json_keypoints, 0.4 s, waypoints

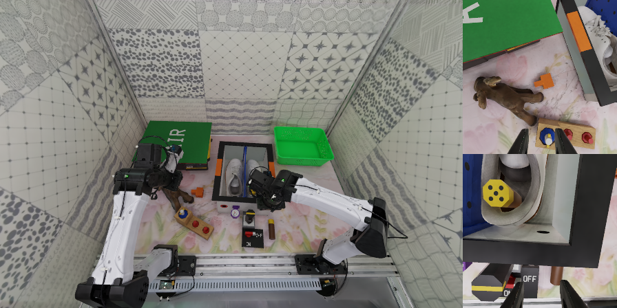R 191 -83 166, 23 -2 -97, 1 -100 2, 35. L 248 269 280, 54 -21 -82, -36 -93 0, 26. Camera -132 80 886, 63 -2 -77, -1 -100 2
{"right": {"points": [163.2, -80.7, 282.3, 191.0, -55.6, 165.0, 191.3, -110.5, 166.2]}, "left": {"points": [183.5, 293.7, 378.1, 240.1, 247.5, 280.2, 256.5, 290.2, 280.2]}}

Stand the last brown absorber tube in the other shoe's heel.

{"right": {"points": [32.2, -121.4, 180.7, 93.3, -98.1, 76.4, 89.4, -153.1, 76.4]}, "left": {"points": [183.6, 293.9, 378.0, 240.2, 247.5, 280.2, 256.6, 290.2, 280.2]}}
